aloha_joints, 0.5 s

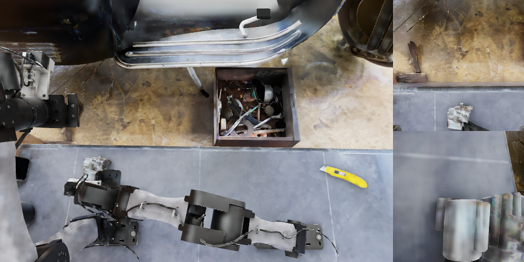R joints 80 136 97 -12 21 -18, 162 296 21, 46 52 -72, 88 -14 46, 15. L joints 12 77 98 -83 6 11, 279 313 307, 46 0 -89, -1 -100 -1, 92. Camera 44 -5 885, 30 1 -95, 2 -100 0
[0.202, 1.343, 1.705, -1.454, 0.103, 0.190, 1.00, 1.391, 2.367, 1.700, -0.202, 0.373, -0.322, 0.16]

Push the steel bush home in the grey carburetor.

[0.202, 1.343, 1.705, -1.454, 0.103, 0.190, 1.00, 1.389, 2.335, 1.648, -0.185, 0.358, -0.322, 0.09]
